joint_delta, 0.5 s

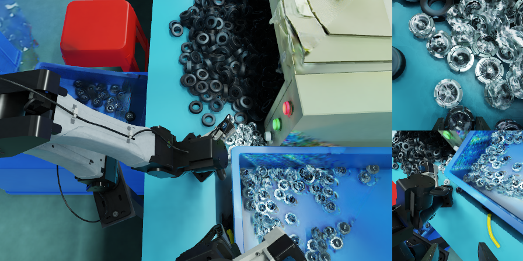R joints 50 60 67 -53 0 41, 189 -6 270, 45 53 -72, 28 -85 -45, 39. L joints -20 76 22 -8 -21 -33, 266 200 22, 55 19 -81, 32 -95 -1, 30. Camera 142 -8 744, 14 36 -92, 93 -37 0

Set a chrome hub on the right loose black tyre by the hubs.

R500500500500500500501 L503502503497504499499
